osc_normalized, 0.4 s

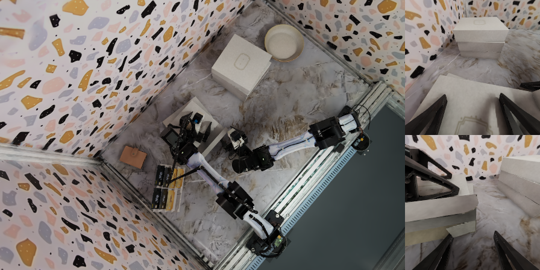R 399 68 56, 93 -22 -31, -24 -97 -2, 69. L 523 98 101, 14 -89 -43, -99 -16 -1, 90. Camera 367 282 1164, 10 -13 -99, -79 -62 0

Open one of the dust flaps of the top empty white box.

[-0.001, -0.018, 0.003, -0.003, -0.003, -0.002, -0.49, -0.001, 0.000, 0.000, 0.001, 0.004, -0.001, -0.91]
